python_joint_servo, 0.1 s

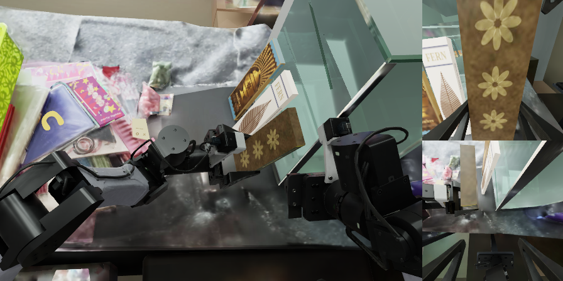R joints 20 54 76 -81 13 14, 193 -275 268, 54 -3 -84, 4 -100 6, 91. L joints -51 132 76 56 34 6, 306 -210 133, 9 -100 -2, -99 -9 -11, 73. Camera -11 3 830, 44 -17 -88, -6 -99 15
right.servo_j([0.356, 0.936, 1.335, -1.422, 0.230, 0.249])
right.gripper.move(0.091)
left.servo_j([-0.885, 2.300, 1.328, 0.977, 0.591, 0.109])
left.gripper.move(0.073)

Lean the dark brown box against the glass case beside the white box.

right.gripper.move(0.092)
left.servo_j([-0.897, 2.415, 1.459, 0.929, 0.553, 0.086])
left.gripper.move(0.052)
